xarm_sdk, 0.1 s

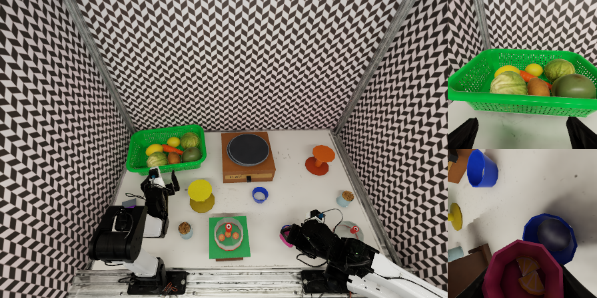R 132 -173 84, 48 39 -79, -31 -76 -57, 64. L 371 334 128, 97 20 -16, 20 -98 1, 93. Camera -111 55 892, 63 1 -77, 0 -100 -2
right.set_servo_cartesian([131.8, -173.1, 84.2, -144.2, -13.8, -32.1])
right.set_gripper_position(580)
left.set_servo_cartesian([371.4, 333.8, 127.7, 174.6, -81.0, 17.0])
left.set_gripper_position(850)

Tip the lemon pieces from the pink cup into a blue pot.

right.set_servo_cartesian([125.8, -154.5, 96.4, -136.5, 0.0, -27.2])
right.set_gripper_position(203)
left.set_servo_cartesian([371.4, 333.9, 127.9, 174.6, -81.1, 17.1])
